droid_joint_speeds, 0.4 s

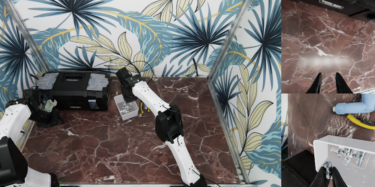R joints 35 139 136 -61 8 99, 481 3 113, 40 14 -91, -83 -38 -42, 16. L joints 16 86 67 -61 19 6, 297 333 129, 24 -27 -93, 11 -95 30, 27. Camera -108 -61 880, 62 -1 -78, 0 -100 1

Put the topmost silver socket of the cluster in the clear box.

[0.00, 0.12, 0.02, 0.00, 0.01, 0.08, 0.89, 0.00, 0.00, 0.00, 0.00, 0.00, 0.00, 0.71]
